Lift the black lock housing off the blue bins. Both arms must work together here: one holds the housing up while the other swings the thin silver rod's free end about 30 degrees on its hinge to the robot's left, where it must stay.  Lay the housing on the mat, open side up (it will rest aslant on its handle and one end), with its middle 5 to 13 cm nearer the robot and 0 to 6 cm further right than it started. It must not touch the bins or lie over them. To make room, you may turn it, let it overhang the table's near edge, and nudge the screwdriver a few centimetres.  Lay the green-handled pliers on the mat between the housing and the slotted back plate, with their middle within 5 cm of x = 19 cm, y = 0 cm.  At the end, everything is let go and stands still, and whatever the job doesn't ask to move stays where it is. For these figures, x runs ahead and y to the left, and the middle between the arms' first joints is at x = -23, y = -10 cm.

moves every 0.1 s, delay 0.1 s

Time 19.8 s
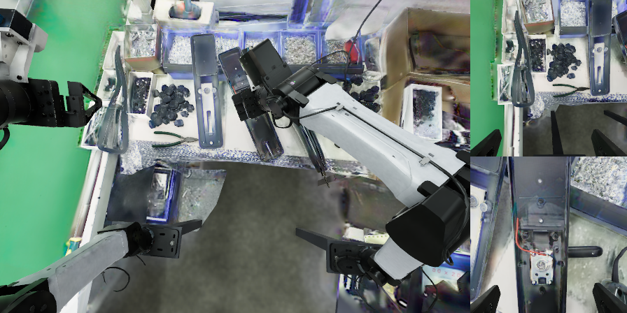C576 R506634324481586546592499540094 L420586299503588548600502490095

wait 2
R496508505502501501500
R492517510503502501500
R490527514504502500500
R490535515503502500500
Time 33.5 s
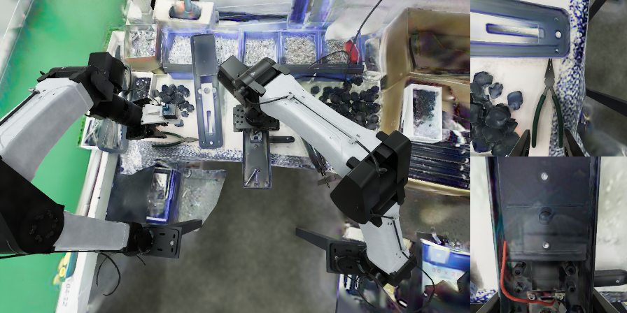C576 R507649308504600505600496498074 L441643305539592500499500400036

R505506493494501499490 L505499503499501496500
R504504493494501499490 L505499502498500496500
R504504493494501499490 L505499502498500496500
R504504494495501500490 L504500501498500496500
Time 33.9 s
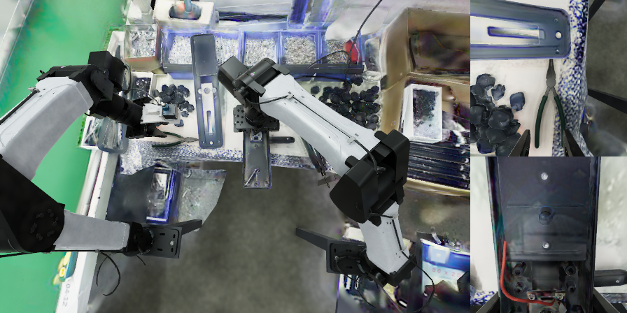C576 R507650308504600505600496498074 L442642306540592500497501400036

R503504494496500499490 L502500499498500497500
R503503494496500499490 L501500498
R502503495497500499490
R501503495
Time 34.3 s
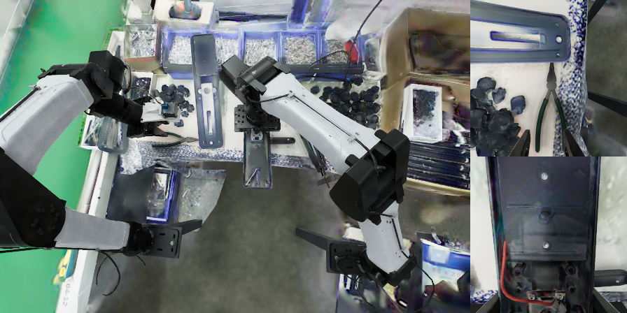C576 R507650308504600503600496498074 L443642306542591499497500400036

R501503496
R501503497
R501503497
R501503497
R501503497498500499521 L505508499
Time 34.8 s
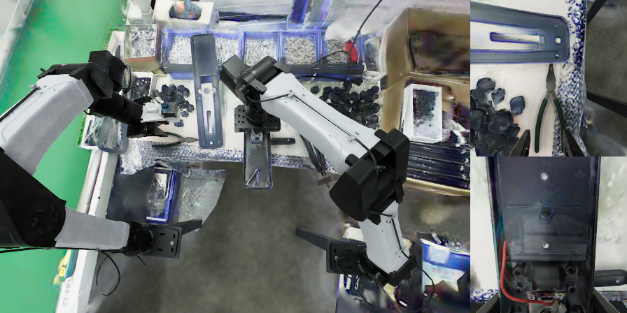C576 R507650308504600502600496498074 L443642306543590498497499400036

R501503497498500499521 L511515498
R501493496499500499519 L521527495
R501487495 L528537492
R506472492 L526537495
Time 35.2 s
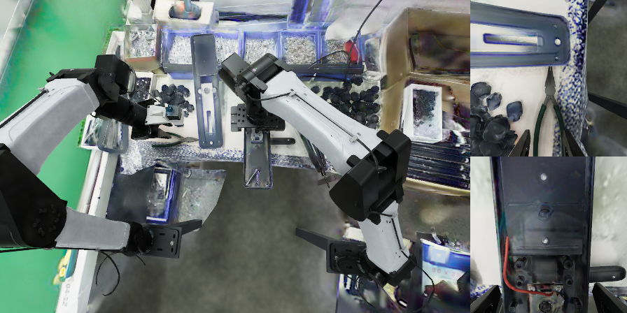C576 R508647307505600501600496498094 L447648304542590497496498400036

R511460490502501500500 L519533501
R534457482506502501500 L511526506503497500500
R554454476512504502500 L508523506503497500500
R562458479515504502500 L505516504502498500500
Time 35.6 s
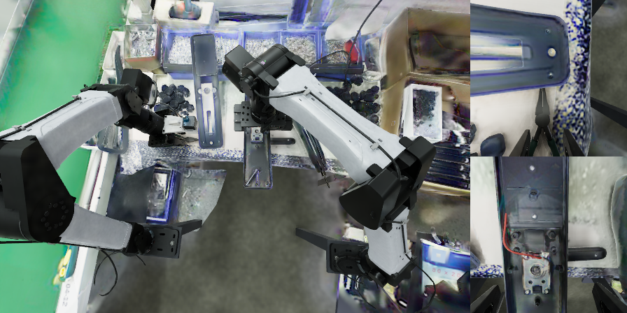C576 R516636299505600501600495497094 L451657303542590497496498400036

R554464493519505504500 L504510502
R535480504516503503500 L504506500
R524494505512501501500 L504504498
R511503508508500500500 L503504497
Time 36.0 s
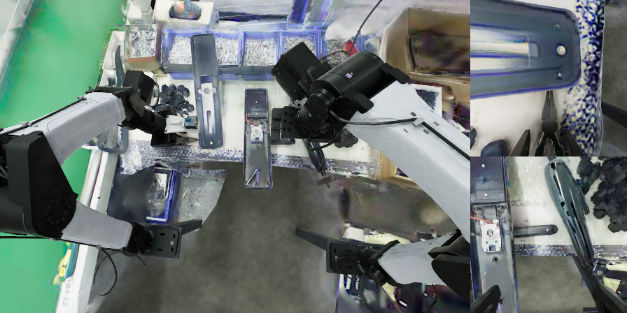C576 R532624294502599515600499491094 L451658305543590498497500400036

R505506508505500499500 L503504497
R501504509505500500500 L502504497
R501504508504500500500 L501502498
R501504507504500500500
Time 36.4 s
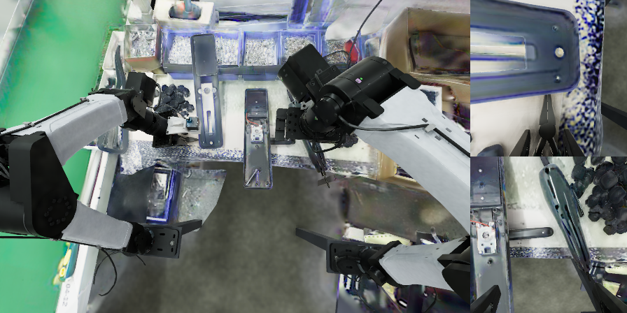C576 R533624295502599517600499491094 L452659304543590498497499400036

R502504506503500500500
R502503505
R501501504
R500499502
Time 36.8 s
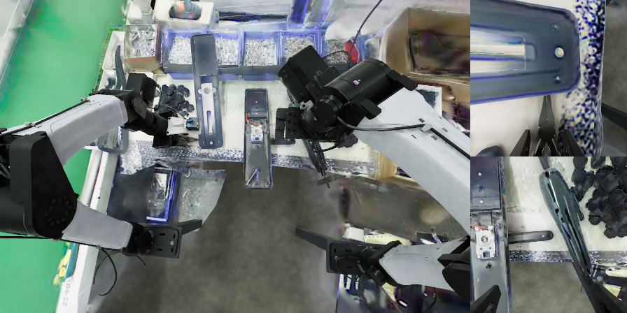C576 R533625296503598519600499491094 L452659304543590498498499400036

hold
hold
hold
hold
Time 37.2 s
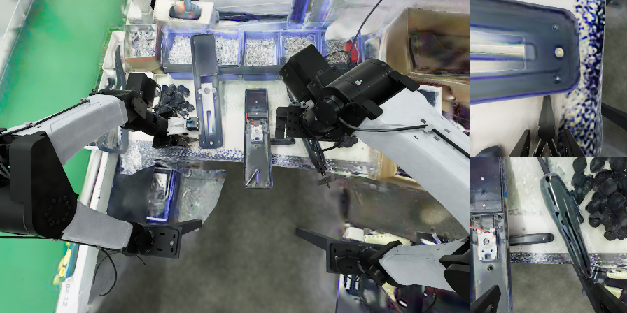C576 R533625296502598520600499491094 L452659304543590498498499400036

hold
hold
L500499500500500501464
L500499500500500501464
L500500500500500501485
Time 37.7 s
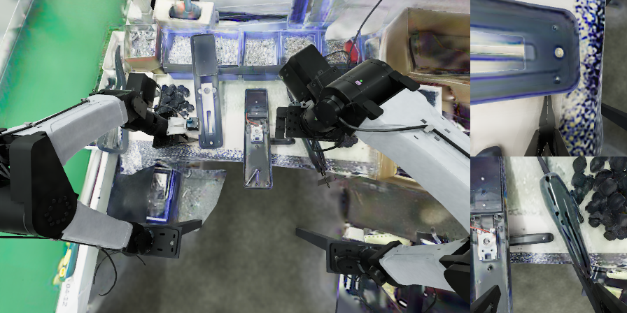C576 R533625296502598520600499491094 L453659304543590498497499400016

L499499501500500501485
L499500501500499501485
L493498501
L487496501
L487483501
L488469501
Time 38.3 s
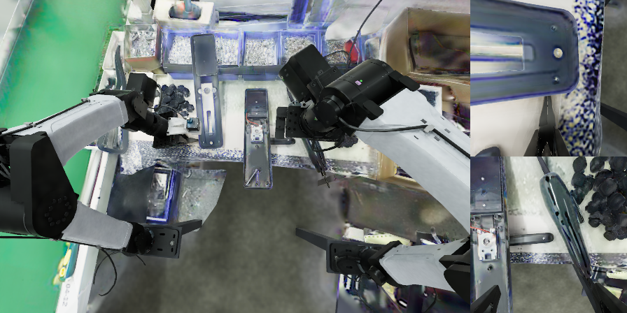C576 R533625296502598520600499491094 L451659303542591497498497400016

L497457506502495500490
L505451510504489500490
L515460513502476500490
L522472516500465500490
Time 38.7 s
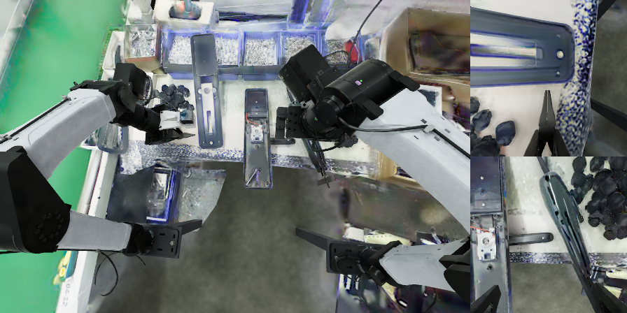C576 R533625296503598520600499491094 L451647305542591503507500400016

L529480520499458499490
L529483525501452499490
L527483528502449499490
L525482531503447499490
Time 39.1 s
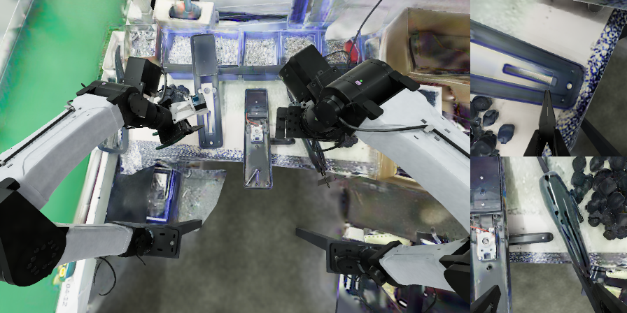C576 R533625296503598520600499491094 L462643307536592514543496410016

L525482535504446499490
L525481539506446499490
L527482545507449499490
L527489548507451499490
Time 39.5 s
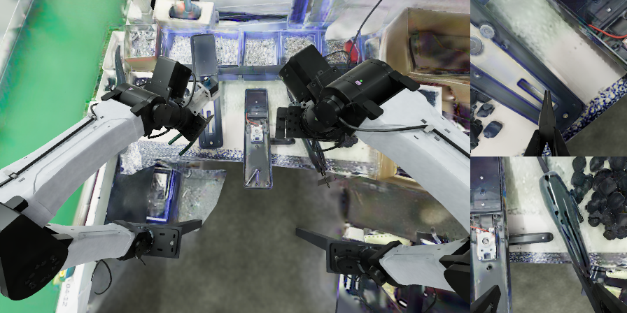C576 R533625296503598520600499491094 L471640311524593527579498438016

L526499548506454499490
L526504547506456499490
L525505546507459500490
L524505544506462500490
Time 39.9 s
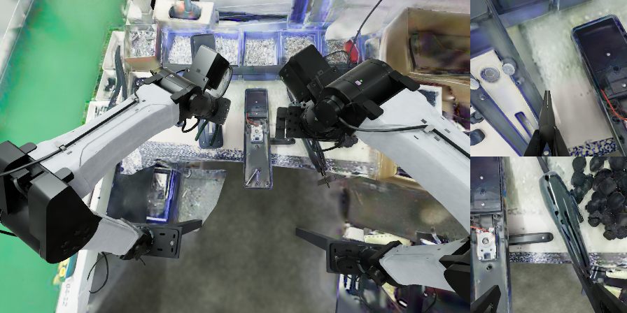C576 R533625296503598520600499491094 L482642322511593535596499473016

L517503535506469500490
L510501528505475500490
L501499518505483501490
L498497514504489502490
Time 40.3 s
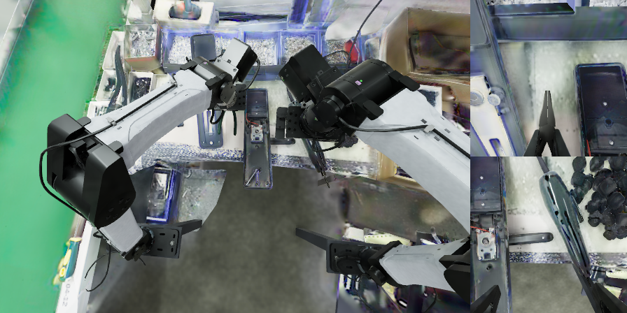C576 R533625296503598520600499491094 L488644329502593537600499497016

L497497511504494502490
L499497511504496502490
L500497511505497501490
L501497512505498501490
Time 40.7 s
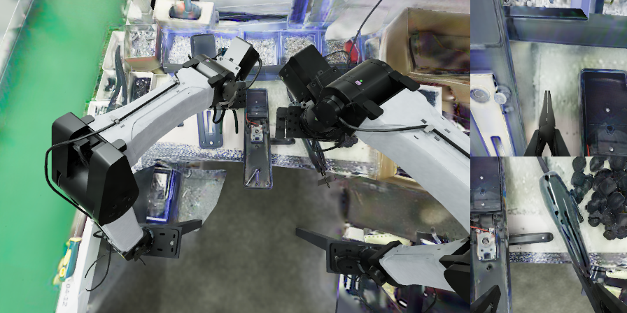C576 R533625296503598520600499491094 L487644329499593537600500502016

L501497510504499501490
L502498509504499500490
L502498506
L502498504
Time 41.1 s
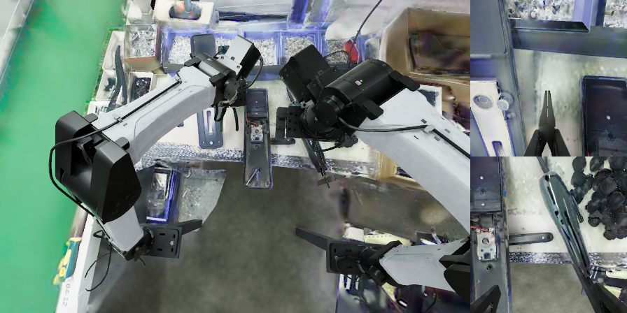C576 R533625296503598520600499491094 L487644332498591540600501503016

L501499501
hold
hold
hold
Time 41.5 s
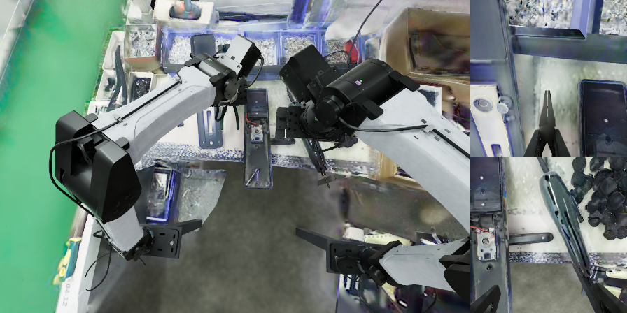C576 R533625296503598520600499491094 L487643332498591542600500503016

hold
L504507503499501500490
L507513508
L508526510
L507534510499502500490
L504532506
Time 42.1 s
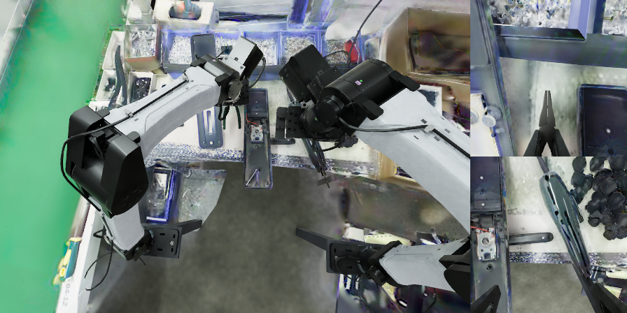C576 R533625296503598520600499491094 L489649335498591541600501503016

L502528504
L500524501
L499521500
L499516499
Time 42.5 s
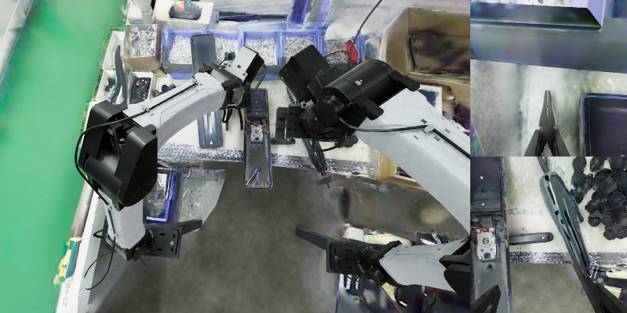C576 R533625296502598519600499491094 L490656336499591542600500503016

L498512498
L498509498
L498508497
L497509496
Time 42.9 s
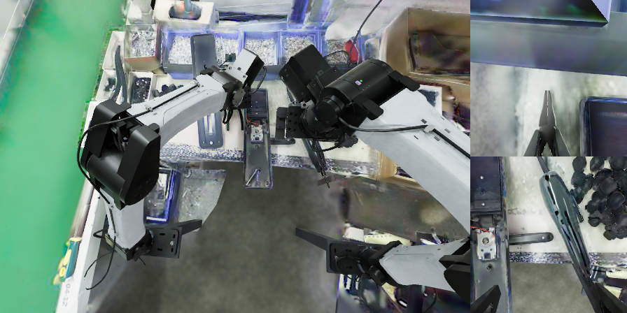C576 R533625296502598519600499491094 L490657337499590543600500503016

L497509496498502501490
L497508496
L499506496
L501502498
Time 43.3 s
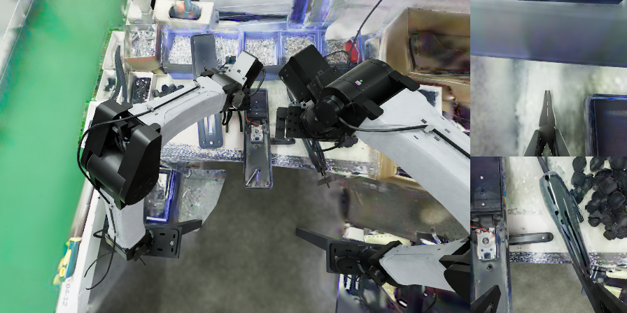C576 R533625296502598519600499491094 L490659336499591541600501501016

hold
hold
hold
hold
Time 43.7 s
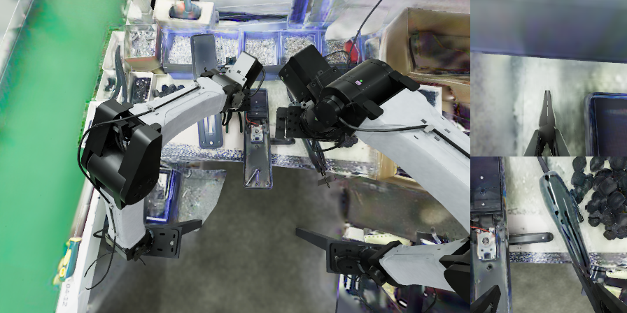C576 R533625296502598519600499491094 L490659335499591541600500501016

hold
L499500500500500500514
L499500500500499500509
L500499500500500500507
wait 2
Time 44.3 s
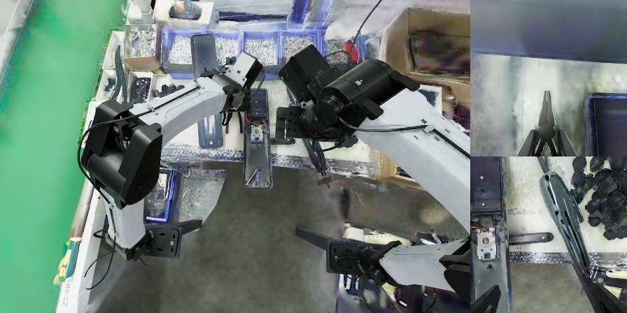C576 R533625296502598519600499491094 L490659336499591541600500501025

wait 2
L500492500
L500485501
L500471499
L501458498
L498443490
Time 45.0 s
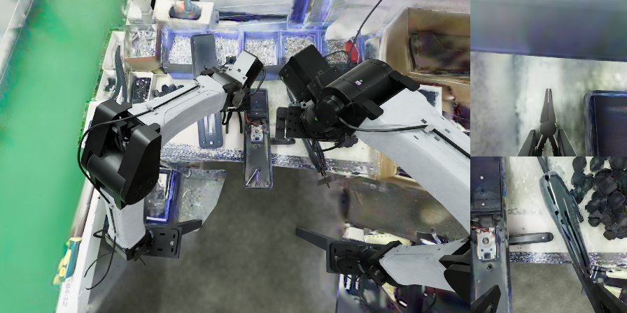C576 R533625296502598519600499491094 L490657335498592540600502501025

L495429483
L482425470
L472428459
L465443454
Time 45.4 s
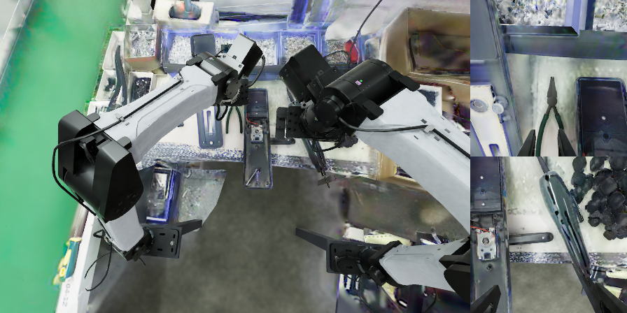C576 R533625296502598519600499491094 L486637329500591542600500500025

L464459455
L473475467
L479485475498499502500
L487491485
